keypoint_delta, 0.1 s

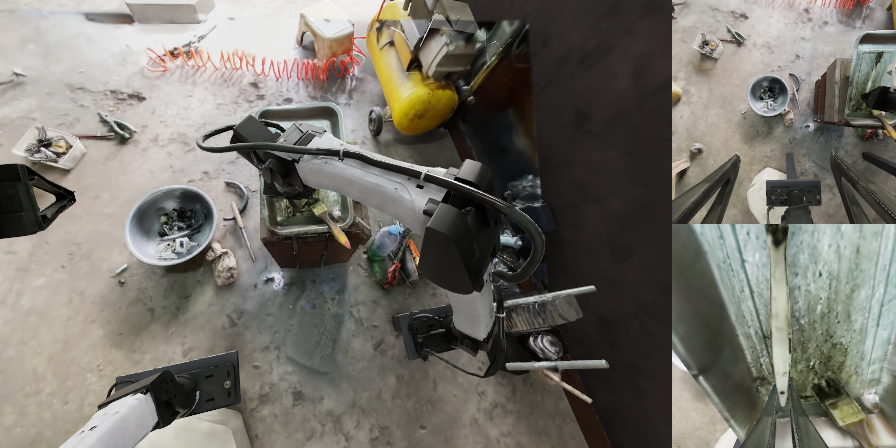R -56 534 280, -6 94 32, 100 7 -1, 10. L -328 281 114, -7 88 48, 99 -1 16, 92. Camera 598, 10 94 34, 99 -10 0

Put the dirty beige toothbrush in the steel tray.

R499518501518499506499496506 L500500500
